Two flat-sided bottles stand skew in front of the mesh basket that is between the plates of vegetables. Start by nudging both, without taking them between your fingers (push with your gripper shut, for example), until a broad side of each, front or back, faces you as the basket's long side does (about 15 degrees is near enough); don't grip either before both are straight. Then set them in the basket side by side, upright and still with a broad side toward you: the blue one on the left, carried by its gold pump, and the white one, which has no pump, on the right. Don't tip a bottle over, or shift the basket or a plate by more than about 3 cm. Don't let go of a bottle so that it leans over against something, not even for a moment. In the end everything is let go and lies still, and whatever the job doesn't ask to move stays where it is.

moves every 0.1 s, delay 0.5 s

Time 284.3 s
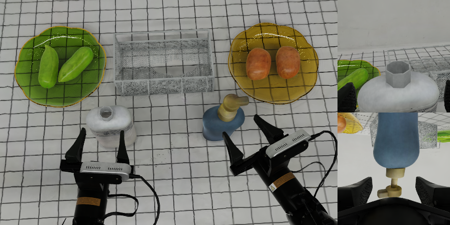C570 R540692311454518587412501453074 L470686306509511599600500491074

R497501506 L501500507
R494502512501500501500 L502501513
R486504525502500501500 L504503528
R480506536503500501500 L508505539
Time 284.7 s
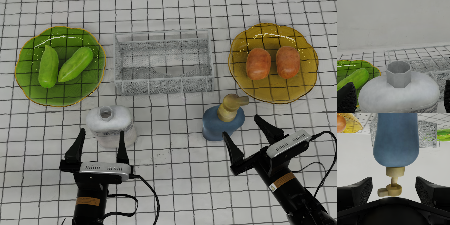C570 R540691311454517587412500453074 L470686306509511599600500491074

R481505534503500501500 L509506537499502498500
R485504528503501500500 L508505530499502498500
R491503516 L507504517499501498500
R495502509 L506503509
R499501503501500499460 L505502503498501498460
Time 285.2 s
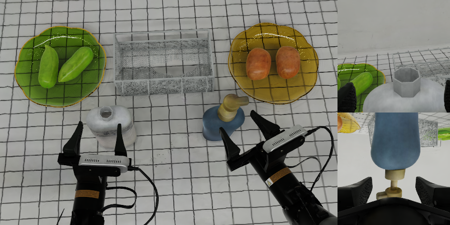C570 R537692316453516587412499452074 L468686313507510599600502493074

R500501500500500499460 L504501500498501498460
R499501500500500499460 L503501500499501498460
R499502501500500499460 L503499500499500498460
R499502501500500499460 L502499500500500498472
